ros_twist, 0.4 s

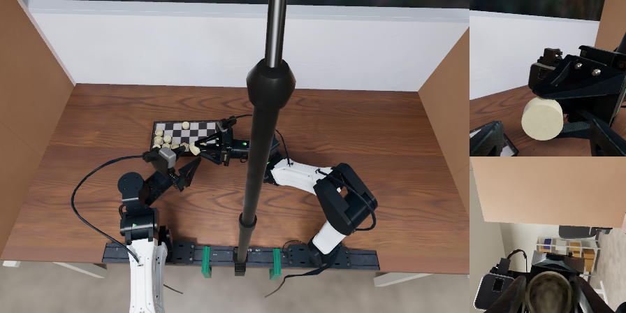R 234 131 319, -4 99 11, -2 11 -99, 29. L 204 156 323, 77 -64 2, -64 -77 9, 58. Camera -196 21 996, 51 1 -86, 3 -100 1

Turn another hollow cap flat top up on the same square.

right_twist: {linear: {x: -0.011, y: 0.009, z: -0.001}, angular: {x: 0.02, y: 0.05, z: 0.01}}
right_gripper: {position: 0.025}
left_twist: {linear: {x: 0.000, y: 0.000, z: 0.000}, angular: {x: 0.00, y: 0.00, z: 0.00}}
left_gripper: {position: 0.058}
